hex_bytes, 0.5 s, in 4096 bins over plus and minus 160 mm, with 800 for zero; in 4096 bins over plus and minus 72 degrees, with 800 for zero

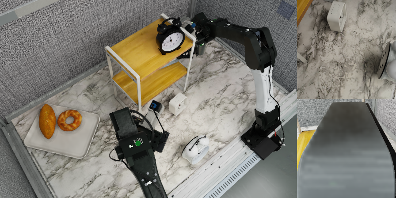R 117 858 781, -86 14 -49, -48 6 87, 46. L 16 781 377, 39 69 60, 86 -5 -51, 86. Camera 1062, 0 85 53, 100 0 0

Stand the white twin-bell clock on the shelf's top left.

7ED8127BF7F47FA80417855ABA3BA96259C17B000F
